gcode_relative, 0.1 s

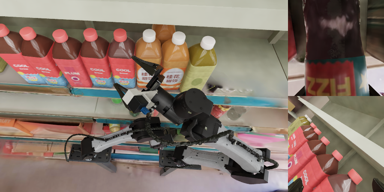R 122 14 873, 48 82 30, 45 -53 72, 91. L 156 -155 58, 30 -22 -93, -2 -97 22, 62. Camera -146 -45 1236, 49 2 -87, 6 -100 1

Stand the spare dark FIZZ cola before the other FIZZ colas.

T1 G91 G1 X0.0 Y0.0 Z0.0 A0.0 B0.0 C0.0 S90.8
T2 G91 G1 X-9.1 Y11.4 Z6.7 A2.0 B0.7 C-4.9 S21.3
